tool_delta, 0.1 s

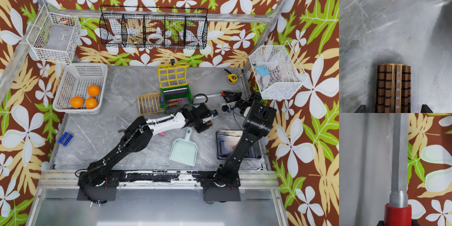R 358 913 649, -66 20 72, -5 -97 23, 24. L 220 946 459, 52 81 25, 36 5 -93, 50. Camera 981, 2 87 49, 100 -2 0

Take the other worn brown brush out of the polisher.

R500500500500500500494 L508466445500498504501
